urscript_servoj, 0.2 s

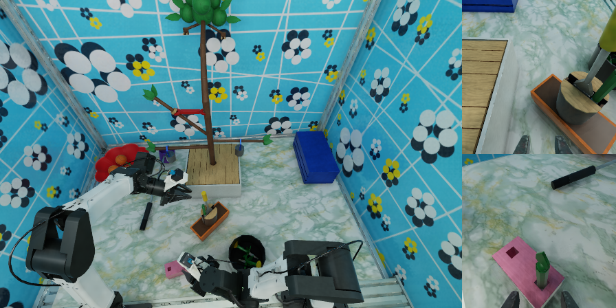R joints 82 99 30 40 21 10, 119 89 70, 47 76 -46, 85 -52 1, 33. L joints -12 103 73 -41 58 68, 339 87 157, -1 -87 -50, -100 1 1, 19. Camera -65 -43 839, 65 -4 -76, -7 -100 -1
servoj([1.4233, 1.7242, 0.5248, 0.6953, 0.3602, 0.1750]) # right
rq_move(165) # right
servoj([-0.2097, 1.8048, 1.2785, -0.7151, 1.0209, 1.1878]) # left
rq_move(202) # left

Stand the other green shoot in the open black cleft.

servoj([1.3996, 1.7524, 0.5596, 0.7391, 0.3367, 0.1554]) # right
rq_move(161) # right
servoj([-0.2097, 1.8048, 1.2785, -0.7140, 1.0209, 1.1871]) # left
rq_move(203) # left
